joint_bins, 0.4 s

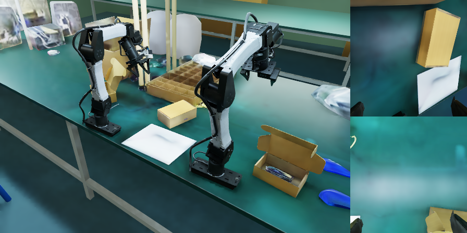R joints -12 77 99 -85 -5 -11, 272 -353 323, 47 -1 -88, 0 -100 1, 92. L joints 5 88 83 -83 30 14, 274 251 212, 7 -48 -87, -17 -87 46, 92. Camera -732 -579 785, 71 44 -55, 53 -85 0

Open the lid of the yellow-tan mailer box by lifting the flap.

128 128 128 128 128 128 255 117 149 116 135 154 139 255
